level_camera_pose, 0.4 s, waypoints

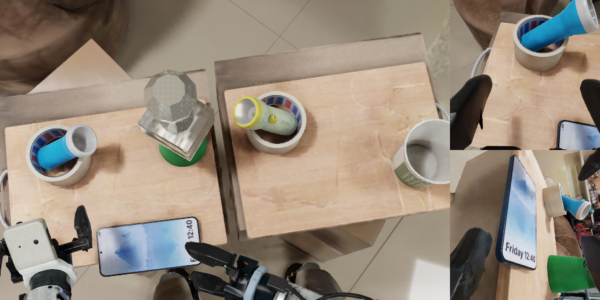R -46 873 42, -91 21 35, -5 -90 42, 75. L -244 815 101, -24 53 81, 96 0 29, 75. Camera 920, 0 97 24, 100 0 0
R488718260409521535495410542075 L439704275476553581596500529075

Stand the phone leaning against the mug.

R485720258407518533496408539075
